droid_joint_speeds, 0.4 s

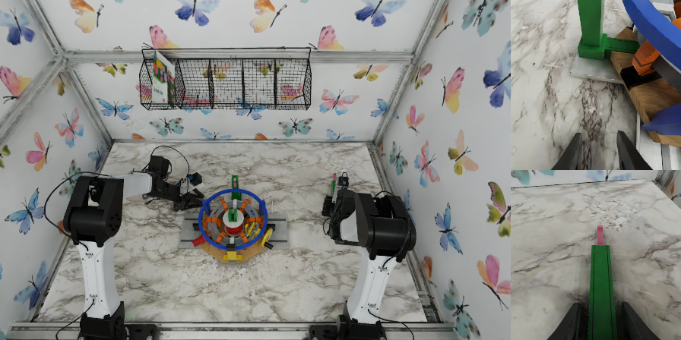R joints -5 117 38 47 5 1, 448 -351 16, 85 -14 -51, -16 -99 1, 42. L joints -6 126 79 -24 50 65, 428 137 32, 13 -77 -62, -98 -17 0, 35. Camera -122 -60 883, 63 0 -78, 0 -100 0

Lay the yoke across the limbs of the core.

[0.00, 0.08, 0.08, 0.00, 0.00, 0.00, 0.55, 0.00, 0.00, 0.00, 0.00, 0.00, 0.00, 0.63]
